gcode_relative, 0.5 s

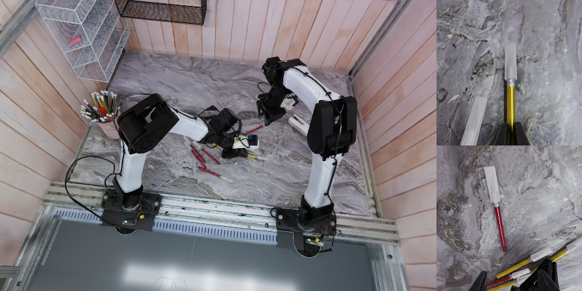R 347 -139 100, -7 13 -99, -88 -47 0, 41. L 230 -80 14, -5 -72 -69, -100 9 -2, 6. Camera -192 -1 850, 47 3 -88, 11 -99 2

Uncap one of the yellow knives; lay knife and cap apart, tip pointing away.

T1 G91 G1 X0.0 Y0.0 Z0.0 A0.0 B0.0 C0.0 S39.8
T2 G91 G1 X-1.1 Y2.4 Z28.6 A0.6 B0.1 C0.6 S0.0
